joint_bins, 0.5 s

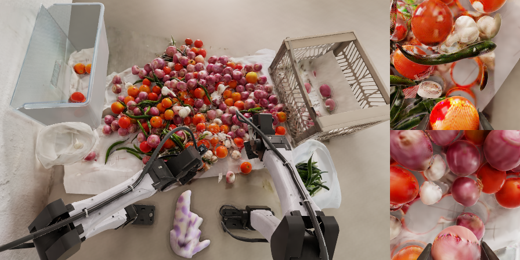R joints 2 79 49 -48 15 -16, 264 -264 79, 22 -24 -94, 25 -92 29, 44. L joints -52 75 44 -35 -4 -3, 187 9 77, 31 -27 -91, -74 -68 -4, 40. Camera 53 -13 837, 34 0 -94, 4 -100 1

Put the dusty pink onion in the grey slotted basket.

128 127 131 125 128 128 114 128 126 131 123 128 128 107
